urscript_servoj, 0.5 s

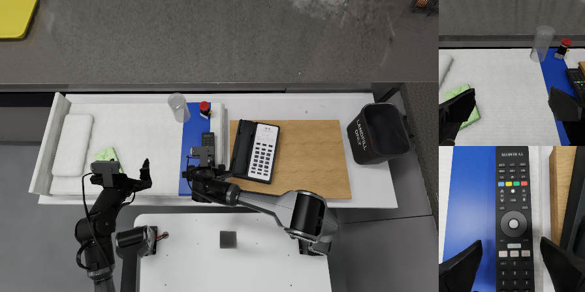R joints 72 109 -82 -31 61 85, 223 63 101, 44 2 -90, 3 -100 0, 75. L joints 14 32 -35 -21 44 23, 212 283 241, 84 -3 -53, -4 -100 -1, 95. Camera 13 -9 933, 34 3 -94, -1 -100 -4
servoj([1.2480, 1.8981, -1.4265, -0.5374, 1.0613, 1.4762]) # right
rq_move(60) # right
servoj([0.2404, 0.5640, -0.6097, -0.3735, 0.7639, 0.4060]) # left
rq_move(10) # left

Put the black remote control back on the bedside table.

servoj([1.2400, 1.9040, -1.4207, -0.5380, 1.0559, 1.4798]) # right
rq_move(250) # right
servoj([0.2404, 0.5640, -0.6097, -0.3735, 0.7659, 0.4061]) # left
